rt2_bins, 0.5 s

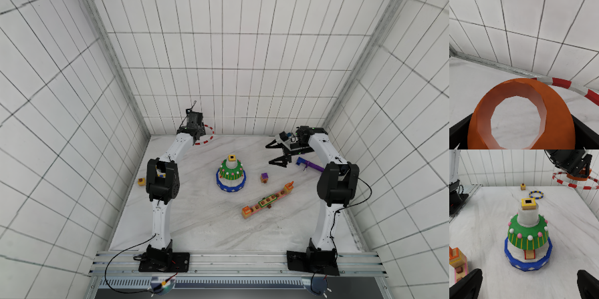R 408 -152 230, 0 94 -33, 100 0 -1, 92. L 603 239 201, 77 23 -59, 29 -96 1, 79. Camera -129 61 893, 65 0 -76, 0 -100 0

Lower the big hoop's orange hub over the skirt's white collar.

0 128 128 128 128 128 128 1 100 80 144 128 126 82 151
